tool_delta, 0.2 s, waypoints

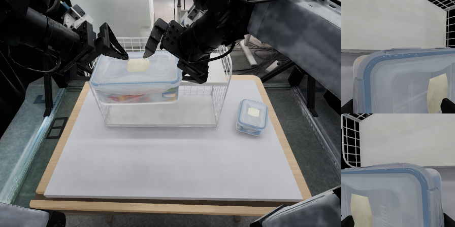R -15 269 379, -55 73 40, 79 61 -4, 94. L -143 270 378, 55 75 36, 81 -59 -2, 94. Camera 569, -1 75 66, 100 1 0

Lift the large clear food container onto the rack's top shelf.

R506490501503497499501 L511508501498500499501
